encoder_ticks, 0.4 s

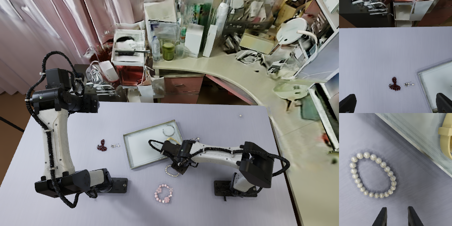R joints 70 95 58 -52 0 12, 98 -49 52, 1 2 -100, 84 -54 0, 26. L joints 13 77 97 -83 5 12, 276 361 313, 47 2 -88, 1 -100 -2, 94. Camera -107 14 967, 48 0 -88, 3 -100 1
2842,3123,2705,1461,2050,2188,26,2199,2919,3152,1106,2105,2188,94

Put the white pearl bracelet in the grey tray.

2851,3090,2696,1495,2066,2209,27,2199,2919,3152,1106,2105,2188,94
